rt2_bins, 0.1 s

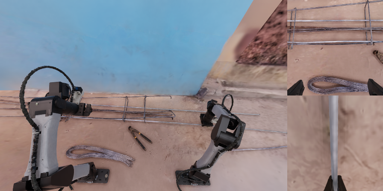R 343 -479 21, -3 -9 -100, -100 6 2, 8. L 277 351 300, 48 1 -88, -2 -100 -2, 93. Camera -53 12 828, 65 -1 -76, 2 -100 2

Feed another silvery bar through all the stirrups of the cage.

0 129 141 128 128 129 129 255 128 128 128 128 128 128 0
